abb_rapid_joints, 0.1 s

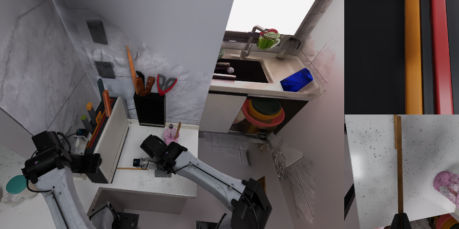R joints 55 93 77 -58 7 -41, 217 49 152, 26 15 -95, 96 7 27, 5. L joints 43 57 67 -79 18 37, 176 322 233, 45 0 -89, 3 -100 1, 80. Camera -50 -3 851, 62 3 -78, 9 -100 3
T_ROB_R: MoveAbsJ [55.4,93.2,77.0,-58.1,7.5,-40.9], vmax, fine, tool0;
T_ROB_R: g_MoveTo 5.0;
T_ROB_L: MoveAbsJ [42.6,57.4,67.0,-79.2,17.7,37.1], vmax, fine, tool0;
T_ROB_L: g_MoveTo 80.2;

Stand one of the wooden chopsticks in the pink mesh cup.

T_ROB_R: MoveAbsJ [54.0,95.8,89.1,-69.2,19.0,-44.5], vmax, fine, tool0;
T_ROB_R: g_MoveTo 0.0;
T_ROB_L: MoveAbsJ [42.6,56.3,69.0,-75.6,21.3,37.0], vmax, fine, tool0;
T_ROB_L: g_MoveTo 38.6;
